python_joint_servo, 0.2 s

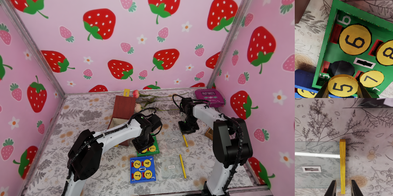R joints 5 106 73 -57 0 1, 330 -275 51, 1 1 -100, 7 -100 -1, 23. L joints -52 124 101 -67 0 -78, 255 -24 52, 0 0 -100, 43 -90 0, 39. Camera -75 -23 810, 68 -5 -73, -7 -100 0
right.servo_j([0.087, 1.845, 1.279, -0.998, 0.000, 0.009])
right.gripper.move(0.023)
left.servo_j([-0.916, 2.173, 1.761, -1.165, 0.003, -1.358])
left.gripper.move(0.039)

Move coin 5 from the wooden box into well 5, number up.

right.servo_j([0.087, 1.846, 1.276, -1.009, -0.004, 0.009])
right.gripper.move(0.022)
left.servo_j([-0.912, 2.175, 1.753, -1.166, 0.006, -1.354])
left.gripper.move(0.000)
